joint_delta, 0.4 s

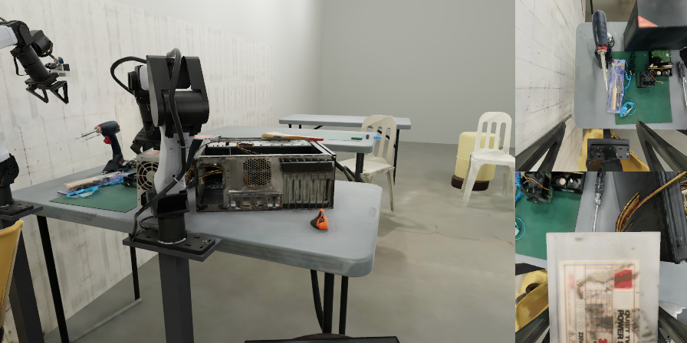R joints 49 53 51 -66 10 34, 153 -178 174, 38 17 -91, 24 -97 -8, 88. L joints 13 77 100 -85 6 12, 270 354 328, 48 0 -88, -1 -100 -1, 92. Camera -613 -773 393, 90 35 -26, 37 -93 0

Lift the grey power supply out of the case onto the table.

R506515482504547504460
